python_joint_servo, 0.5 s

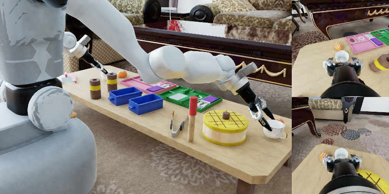R joints -13 66 7 41 75 -5 68, 605 -613 240, 16 -70 -70, -98 -22 0, 99. L joints 154 29 -81 -76 -95 0 2, 629 362 239, 66 -24 -71, -34 -94 0, 98. Camera -434 -880 733, 70 61 -37, 66 -75 1
right.servo_j([-0.222, 1.154, 0.126, 0.712, 1.311, -0.085, 1.183])
right.gripper.move(0.099)
left.servo_j([2.685, 0.512, -1.411, -1.320, -1.651, -0.006, 0.030])
left.gripper.move(0.098)

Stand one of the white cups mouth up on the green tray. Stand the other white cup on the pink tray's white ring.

right.servo_j([-0.201, 1.170, 0.143, 0.655, 1.296, -0.087, 1.159])
right.gripper.move(0.080)
left.servo_j([2.669, 0.547, -1.359, -1.293, -1.688, -0.033, 0.034])
left.gripper.move(0.080)
